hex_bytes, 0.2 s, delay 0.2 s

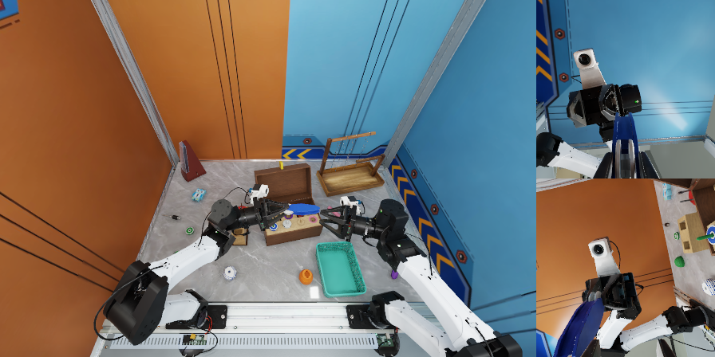R 171 608 356, -93 13 34, 6 97 -22, 41. L 49 571 366, 98 -15 15, -15 -99 3, 19. Camera 879, -1 76 65, 100 1 0

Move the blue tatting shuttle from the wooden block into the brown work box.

8008008008008008008ED7F88037FC80880480FFFF
